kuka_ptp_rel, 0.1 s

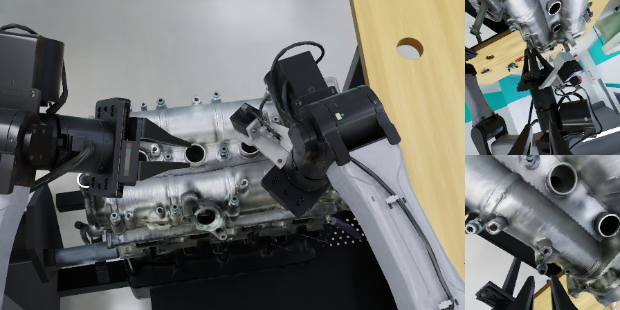R joints 23 100 109 -89 1 -26, 317 -97 231, 15 6 -99, 74 -67 7, 18. L joints -8 92 113 -83 56 -94, 299 51 371, 15 -85 -51, 91 -8 40, 19. Camera 0 2 987, 44 -2 -90, -1 -100 1

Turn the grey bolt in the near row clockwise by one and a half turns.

R: PTP_REL {A1 0.13, A2 -0.11, A3 -0.20, A4 0.25, A5 0.16, A6 0.21}
R: GRIP(18.6)
L: GRIP(20.3)
